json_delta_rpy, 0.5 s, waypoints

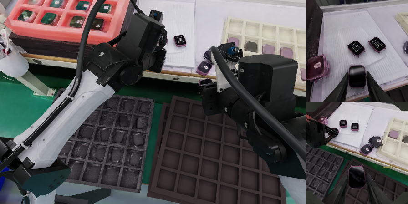R 401 -138 312, 68 25 -69, 35 -94 0, 39. L 522 25 276, 74 -17 -64, -22 -98 1, 38. Camera 170 -23 699, 40 6 -92, 14 -99 0

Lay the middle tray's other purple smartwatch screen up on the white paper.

{"right": {"position": {"x": 3.7, "y": 9.5, "z": 7.6}, "rotation": {"roll": 0.1, "pitch": -0.4, "yaw": 2.4}, "grip": 0.00}, "left": {"position": {"x": 0.3, "y": 3.8, "z": 2.4}, "rotation": {"roll": 0.4, "pitch": -0.5, "yaw": 0.6}, "grip": 0.00}}
